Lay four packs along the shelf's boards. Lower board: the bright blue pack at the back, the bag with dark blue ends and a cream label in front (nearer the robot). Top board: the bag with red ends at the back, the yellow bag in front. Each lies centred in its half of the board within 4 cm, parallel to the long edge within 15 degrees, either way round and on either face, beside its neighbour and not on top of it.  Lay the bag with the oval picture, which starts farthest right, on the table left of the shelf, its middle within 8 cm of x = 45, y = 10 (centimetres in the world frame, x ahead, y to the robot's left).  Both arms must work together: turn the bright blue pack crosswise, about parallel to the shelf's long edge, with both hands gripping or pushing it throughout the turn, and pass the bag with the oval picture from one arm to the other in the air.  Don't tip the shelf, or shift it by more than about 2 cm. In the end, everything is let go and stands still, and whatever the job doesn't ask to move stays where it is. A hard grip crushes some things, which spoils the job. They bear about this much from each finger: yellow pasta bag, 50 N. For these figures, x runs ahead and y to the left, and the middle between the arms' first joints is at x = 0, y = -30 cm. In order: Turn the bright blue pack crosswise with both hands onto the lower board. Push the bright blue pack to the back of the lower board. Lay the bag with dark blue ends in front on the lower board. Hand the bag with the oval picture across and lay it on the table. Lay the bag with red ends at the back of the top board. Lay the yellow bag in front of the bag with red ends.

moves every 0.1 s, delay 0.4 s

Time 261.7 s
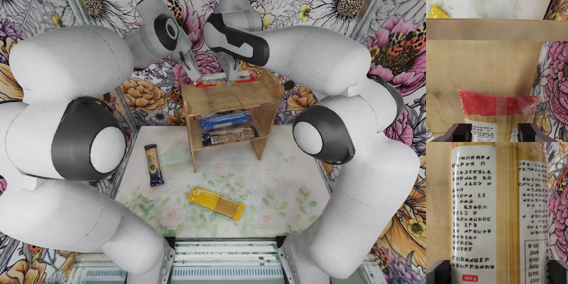C550 R514604428498600502479497598074e569562320 L488597421549587511477500597039e440552298

R499513499 L509518499
R499512499 L507515497
R499510499 L506513496
R499508499 L504510495
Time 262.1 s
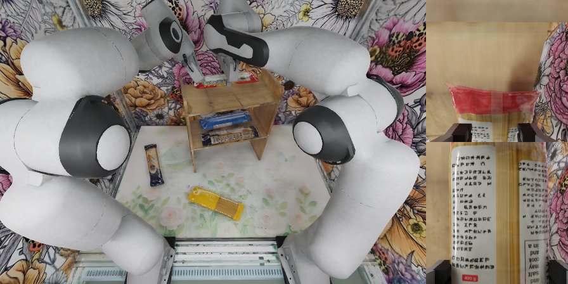C550 R515606428499600501479499598074e569562320 L491600423548587511478500597039e441553299

R499508499 L504510494
R499508498 L503511494
R499507498 L503511494
R499505498 L502510494
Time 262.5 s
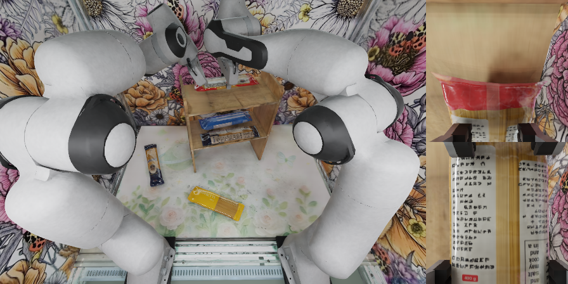C550 R515608428499600501479499598074e569562320 L493604424548587511477500597039e442553301

R499503498 L502508494
R499502498 L502506494
R499501498 L502504493
R499501498 L502504493
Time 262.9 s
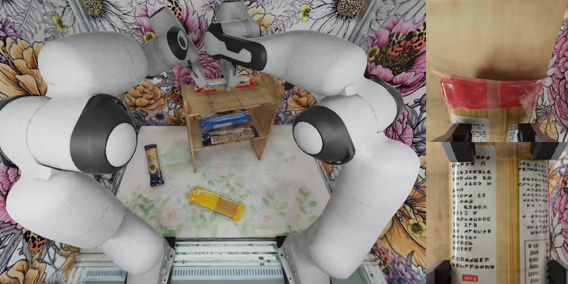C550 R515610428499600501479499598074e569562320 L494606424548587511477500597039e443553302

R499501498 L501503493
R499501498 L501502493
R499501498 L501502493
R499500498 L501502493
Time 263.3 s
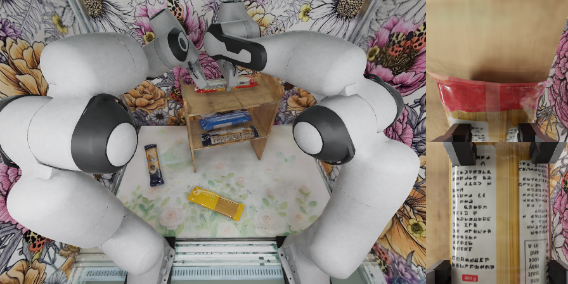C550 R515611428499600501479499598074e569562320 L494607425548587511477500597039e443553302

R499500498 L501502493
R499500498 L501501493
R499499498 L500501493
R498498499 L500500494
